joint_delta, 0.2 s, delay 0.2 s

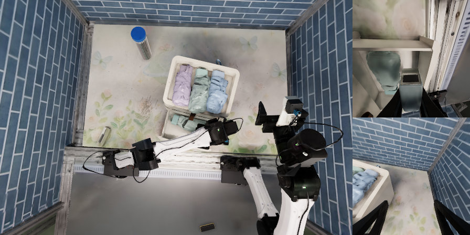R joints 4 42 65 -47 5 -10, 247 -301 356, 91 -2 -41, 6 -98 17, 88. L joints -71 128 118 -88 4 28, 122 -76 112, -11 11 -99, -98 13 13, 27. Camera 124 24 926, 11 1 -99, 5 -100 -1

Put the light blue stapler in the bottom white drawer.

R500500500500500500501 L497542475543503497473
